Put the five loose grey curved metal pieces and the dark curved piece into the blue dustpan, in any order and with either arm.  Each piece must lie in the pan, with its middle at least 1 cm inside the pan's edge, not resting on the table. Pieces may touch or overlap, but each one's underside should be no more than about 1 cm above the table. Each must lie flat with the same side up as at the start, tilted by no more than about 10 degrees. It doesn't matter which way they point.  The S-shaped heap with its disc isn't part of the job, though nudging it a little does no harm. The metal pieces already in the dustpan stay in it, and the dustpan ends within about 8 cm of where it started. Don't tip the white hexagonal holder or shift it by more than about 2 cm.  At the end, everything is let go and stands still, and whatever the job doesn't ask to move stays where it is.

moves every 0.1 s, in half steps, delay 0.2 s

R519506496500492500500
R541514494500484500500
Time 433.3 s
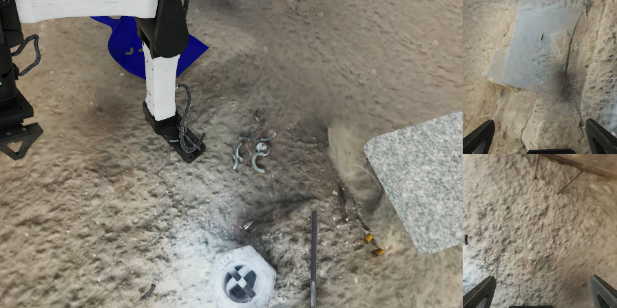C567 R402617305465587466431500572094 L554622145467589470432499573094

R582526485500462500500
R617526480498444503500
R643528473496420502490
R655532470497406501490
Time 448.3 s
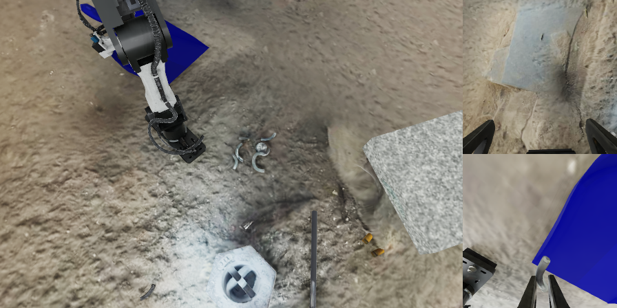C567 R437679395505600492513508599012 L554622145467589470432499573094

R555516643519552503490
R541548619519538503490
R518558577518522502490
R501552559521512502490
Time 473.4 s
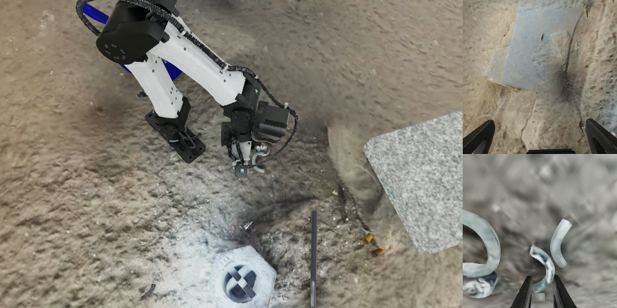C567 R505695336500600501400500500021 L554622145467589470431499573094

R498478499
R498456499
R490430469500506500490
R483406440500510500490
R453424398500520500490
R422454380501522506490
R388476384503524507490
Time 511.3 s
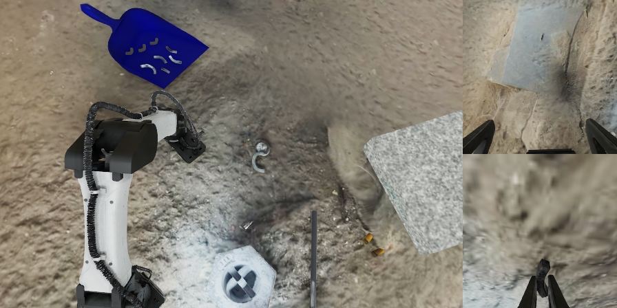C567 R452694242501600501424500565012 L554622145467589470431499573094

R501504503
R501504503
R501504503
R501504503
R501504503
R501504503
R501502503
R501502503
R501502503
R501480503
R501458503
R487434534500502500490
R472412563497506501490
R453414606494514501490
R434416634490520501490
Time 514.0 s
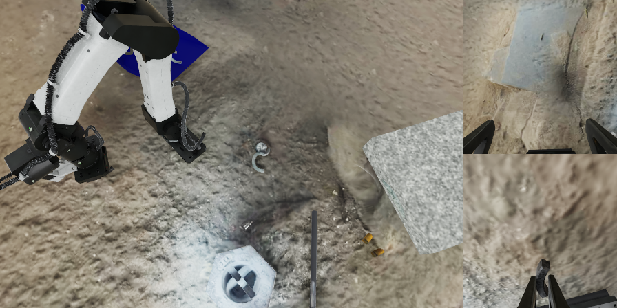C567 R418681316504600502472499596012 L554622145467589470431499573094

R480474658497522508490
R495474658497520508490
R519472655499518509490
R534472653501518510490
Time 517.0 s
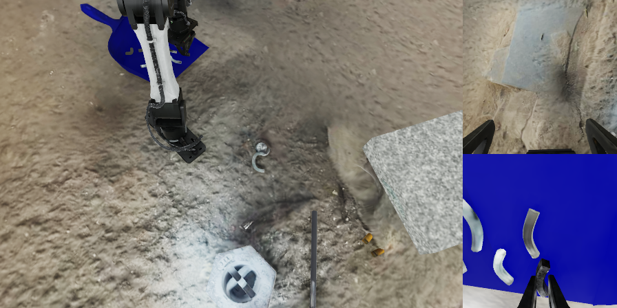C567 R461693420501600492551507586012 L554622145467589470431499573094

R502496518512500501490
R502496518512500501490
R502496518512500501490
R502494518512500501514
R503494517512500501512
R502476518512500501510
R502454508506500502500
R501418506
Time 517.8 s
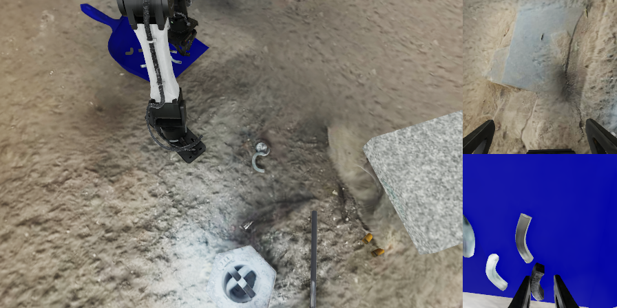C567 R461694421501600495551504586023 L554622145467589470431499573094

R502380508506500502500
R499358504
R499358490
R497392472493500500500
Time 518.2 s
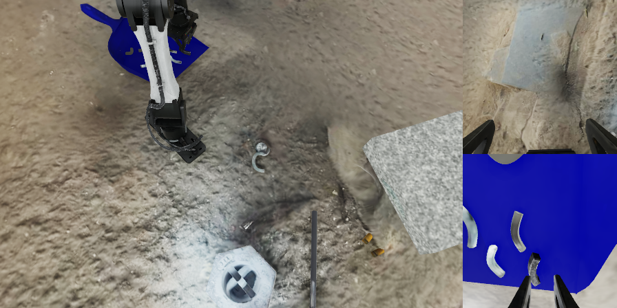C567 R461687425501600499551501586023 L554622145467589470431499573094

R497422462487500501500
R498448460487500501500
R496458466492500502500
R498462474
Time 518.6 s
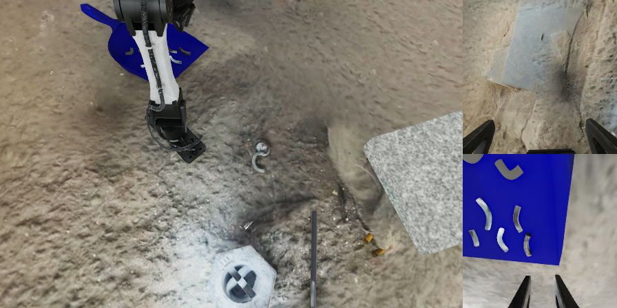C567 R462674426501600501551499586023 L554622145467589470431499573094

R497462479
R496462481
R498462482
R498466484
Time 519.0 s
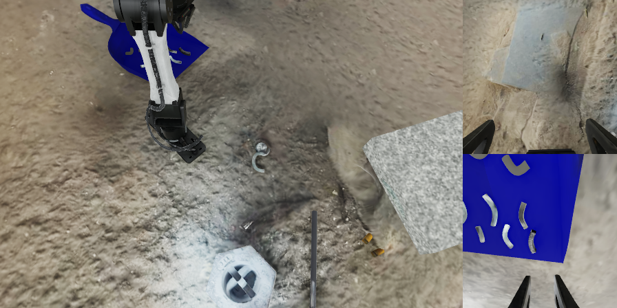C567 R462674425501600498551501586023 L554622145467589470431499573094

R497476486
R497492486
R497500491
R498502496
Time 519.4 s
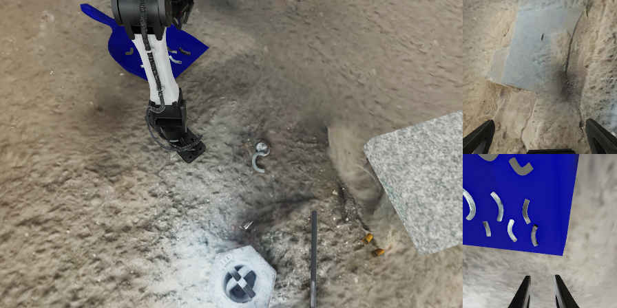C567 R462669423501600499551500586023 L554622145467589470431499573094

hold
R498502503
R498502503
R498502503
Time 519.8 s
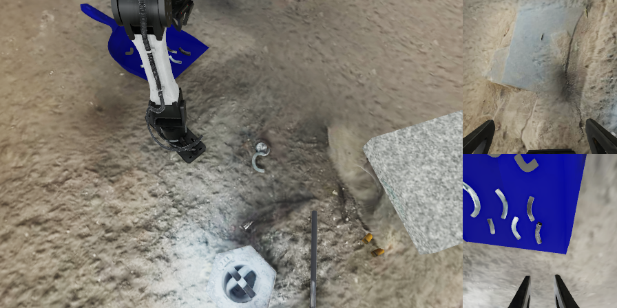C567 R461669422501600498551502586023 L554622145467589470431499573094

R499502504
R499502504
R499502504
R501502503
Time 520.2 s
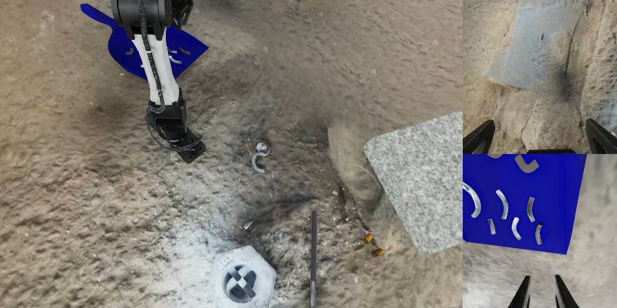C567 R461669422500600498551502586023 L554622145467589470431499573094

R501502503
hold
R501502503
hold
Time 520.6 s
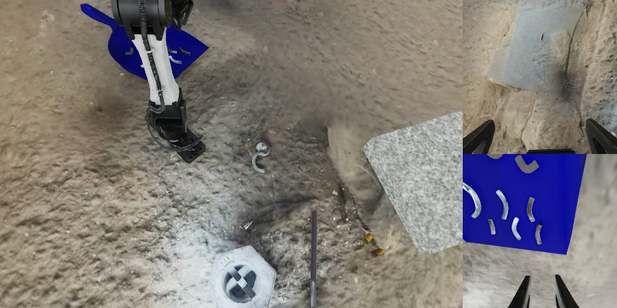C567 R461669422500600498551502586023 L554622145467589470431499573094

hold
hold
hold
hold
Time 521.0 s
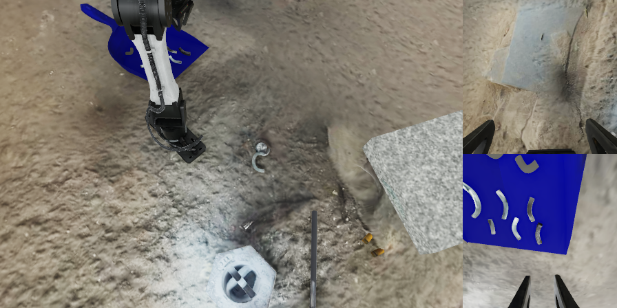C567 R461669422500600498551502586023 L554622145467589470431499573094

done
